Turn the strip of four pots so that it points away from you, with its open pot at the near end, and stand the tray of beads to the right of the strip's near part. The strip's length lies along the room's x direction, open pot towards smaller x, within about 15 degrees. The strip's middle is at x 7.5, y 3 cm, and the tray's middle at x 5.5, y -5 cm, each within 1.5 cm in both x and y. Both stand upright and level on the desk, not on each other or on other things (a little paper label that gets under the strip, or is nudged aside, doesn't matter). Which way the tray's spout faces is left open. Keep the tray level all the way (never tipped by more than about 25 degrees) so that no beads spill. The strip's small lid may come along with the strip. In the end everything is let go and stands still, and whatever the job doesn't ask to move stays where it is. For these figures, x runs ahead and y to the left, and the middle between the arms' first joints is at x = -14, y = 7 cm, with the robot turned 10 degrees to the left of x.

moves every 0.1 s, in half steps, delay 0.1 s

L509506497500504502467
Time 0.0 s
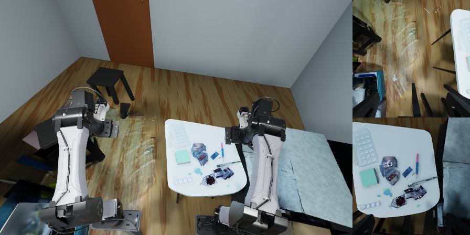C549 R568645346500590544600503495092 L430643352503589546600497498092

L515510496498508502467
L536526490495516505484
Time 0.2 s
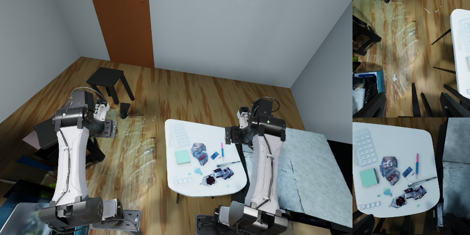C549 R568645346500590544600503495092 L431643352504589545600497497068

L555534485495526507500
L568542479494532511500
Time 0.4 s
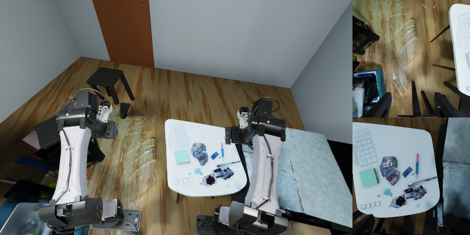C549 R568645346500590544600503495092 L434646352505591542600497493060

L566538478498532512500
L555530483500528512500
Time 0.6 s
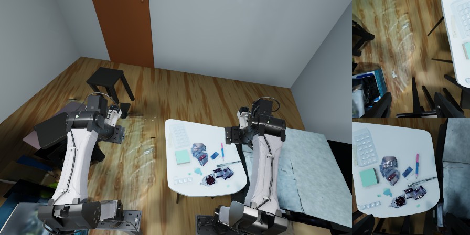C549 R568645346500590544600503495092 L441651350508592538598498483060

L555532485500528512500
L557534485500530512500
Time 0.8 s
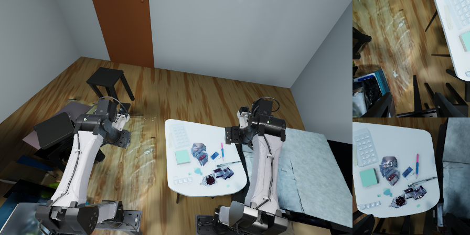C549 R568645346500590544600503495092 L445654348509593535597500476060

L555534485498528510500
L555534485498526510500
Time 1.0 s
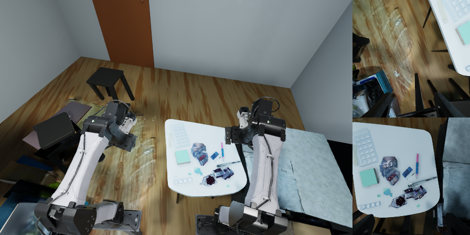C549 R568645346500590544600503495092 L452658346510594532594502465060

L557534485498528510500
L555534485499526508500
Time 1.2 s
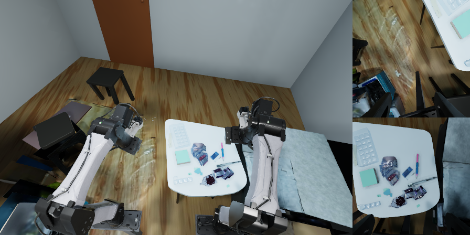C549 R568645346500590544600503495092 L457661344510595529590503457060

L557538487499526508500
L559542487496526510500
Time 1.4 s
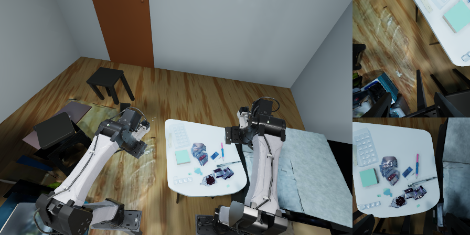C549 R568645346500590544600503495092 L462664342511596527586505448060

L558542489494524509500
L560546489494526511500
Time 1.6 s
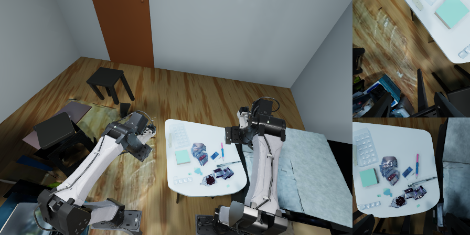C549 R568645346500590544600503495092 L467668341511596524581505441060

L561548487494526511500
L557546487494526509500
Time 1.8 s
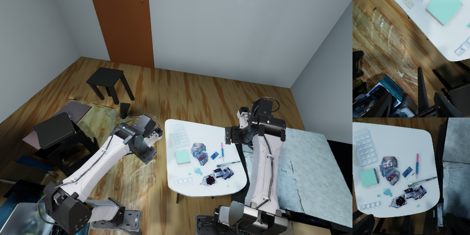C549 R568645346500590544600503495092 L472671339511597521575506435060

L559548487494526509500
L561548487494528509500
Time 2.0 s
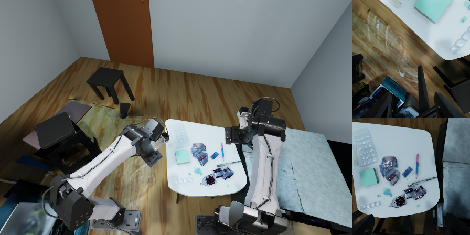C549 R568645346500590544600503495092 L477675338510598518570506429060

L559546485494526509500
L559548485492528511500
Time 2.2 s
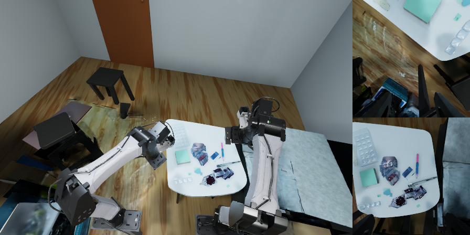C549 R568645346500590544600503495092 L483679337509598515564506423060

L561550484492532511500
L559546483492532511500
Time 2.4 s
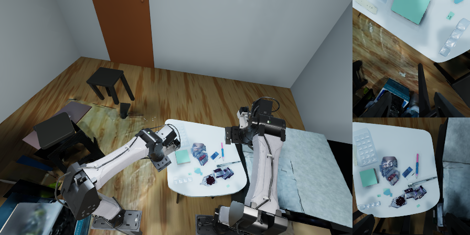C549 R568645346500590544600503495092 L488683335508599512559505419060

L563544484492534509500
L567540484493536507500
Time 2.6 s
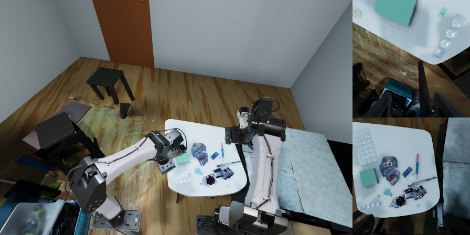C549 R568645346500590544600503495092 L492688333505600508552504415060

L567534488495534505500
L569530489495534503500
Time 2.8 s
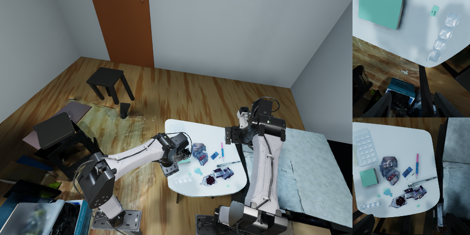C549 R568645346500590544600503495092 L496692332502600505545504411060

L565526488495532503500
L561522487493530503500
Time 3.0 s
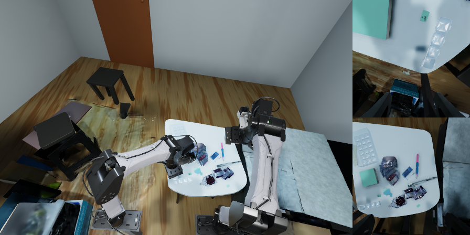C549 R568645346500590544600503495092 L501695331501600504538503407060

L551518488493526503500
L534508491494518501500
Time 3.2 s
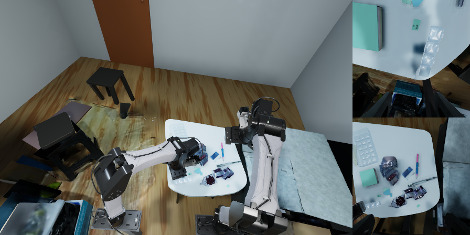C549 R568645346500590544600503495092 L506698330500600503531503405060

L528506488494516499500
L526506488494516501500
